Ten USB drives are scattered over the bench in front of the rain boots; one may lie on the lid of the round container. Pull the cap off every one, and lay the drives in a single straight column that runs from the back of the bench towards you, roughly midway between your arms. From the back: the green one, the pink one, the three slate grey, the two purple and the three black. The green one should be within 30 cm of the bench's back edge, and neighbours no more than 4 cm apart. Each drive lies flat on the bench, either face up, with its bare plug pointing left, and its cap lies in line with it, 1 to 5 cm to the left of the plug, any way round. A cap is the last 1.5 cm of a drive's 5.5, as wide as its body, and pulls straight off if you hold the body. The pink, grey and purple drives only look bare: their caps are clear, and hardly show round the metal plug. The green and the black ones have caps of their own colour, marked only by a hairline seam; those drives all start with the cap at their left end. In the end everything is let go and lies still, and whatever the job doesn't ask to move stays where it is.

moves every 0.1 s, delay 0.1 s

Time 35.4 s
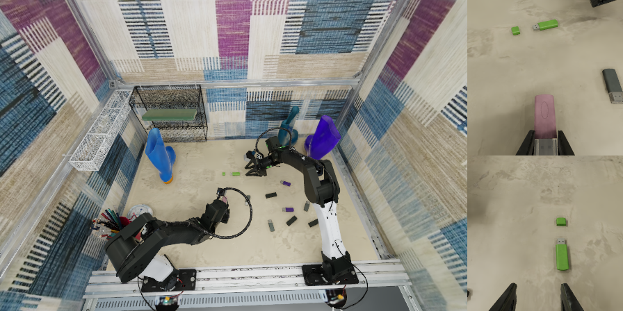C550 R512708398417556497498502600040 L483713358526561575594500467019

L516482535507532497490
L519479536508533496490
L520477536509534495490
L519477535510534496490
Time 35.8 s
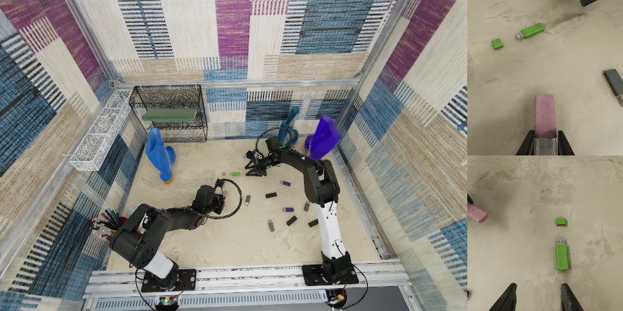C550 R512708398417556497498502600040 L484713369547562563582497442019

L516481532509534497490
L514485529507533498490
L512488528506533498490
L511490527505533499490
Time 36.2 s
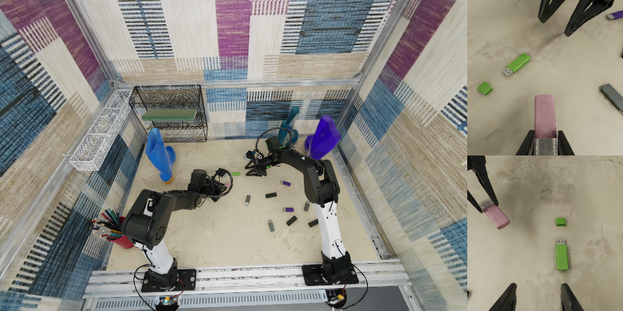C550 R512708398417556497498502600040 L486711379564558550564496423019

L509492524505533499490
R496504499 L510495522504532499490
R491508499 L510498520502532500490
R485515498 L511506513501529500490
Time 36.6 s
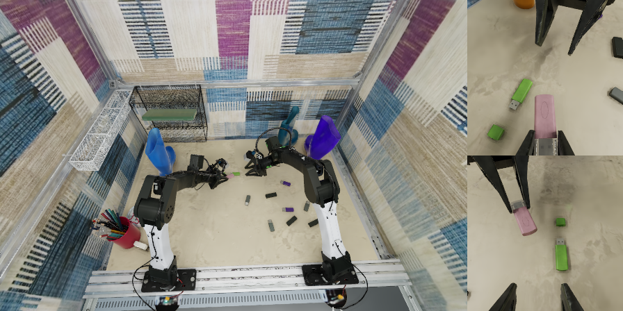C550 R511708398417555497498501600040 L488709392578555530538498407019

R482520497 L511512505500525500490
R483522497 L509516497499521500490
R487519498 L507514496499516500490
R491515500 L506509497501512500490
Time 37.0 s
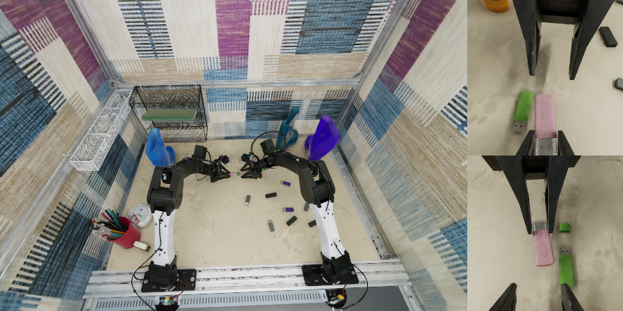C550 R506713397417555496496501600040 L492714397583555511514498401019

R493512500 L506505497501508500490
R495511500 L506503499502506500490
R495512499 L507503501502504500490
R495513499 L507504502502504500490
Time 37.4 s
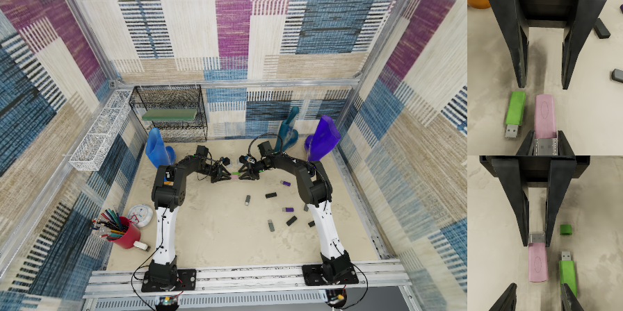C550 R503716397417555497497500600040 L492717396583555504507497400019

R495513498 L507504503501503500490
R496512498 L507503503502503500490
R498508498 L506500501
R499506499 L506498501
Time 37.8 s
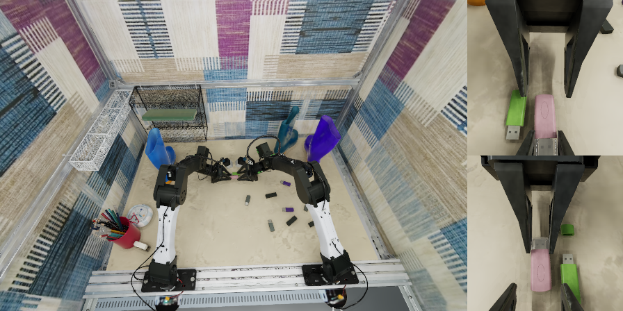C550 R502718397417555497497501600040 L493719397583555503505498400019

R500505499 L506497501
R501505498 L506497502
R501505498 L506497501
R501505498 L506497501
R501505498 L506497501
R501505498 L506497501
R500504498 L506497501
